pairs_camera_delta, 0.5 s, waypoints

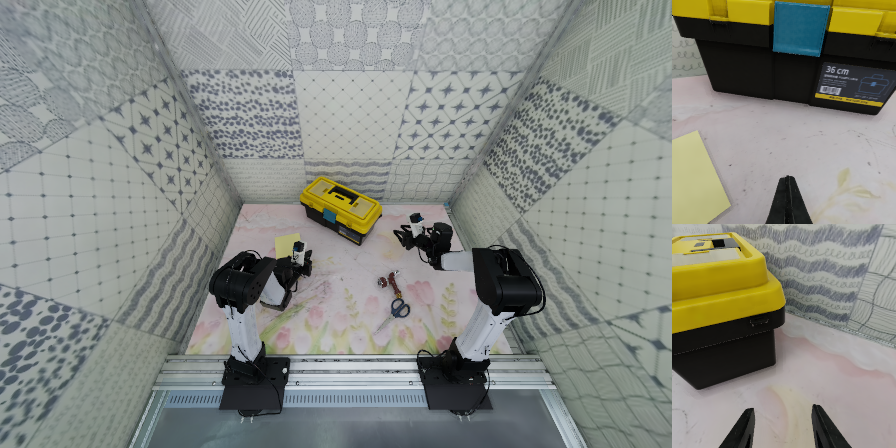R 276 25 874, -56 -40 72, 81 -44 39, 41. L -112 122 854, 42 -53 74, 91 29 -31, 0. Camera 802, 1 -63 -78

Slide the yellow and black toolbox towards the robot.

R: position x=-26 y=-16 z=+11 rotation rx=+1.0 ry=-8.7 rz=-9.5 grip=-1 | L: position x=+38 y=-12 z=-6 rotation rx=+7.6 ry=+6.9 rz=+7.5
